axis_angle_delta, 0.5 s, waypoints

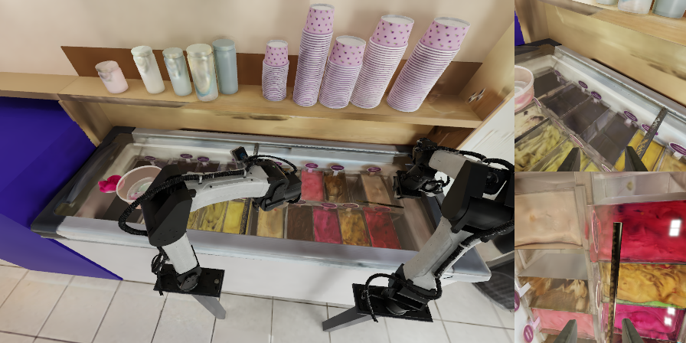R 369 -415 85, 15 -2 -99, -99 7 -15, 34. L 287 186 264, 77 60 -23, 63 -77 11, 33. Camera -161 77 783, 64 7 -76, 10 -100 0

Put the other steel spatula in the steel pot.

right position: -0.6 -0.5 -7.3; rotation: 0.22 0.98 -0.05 9.5; gripper: 3.4
left position: 0.0 0.0 0.0; gripper: 3.5
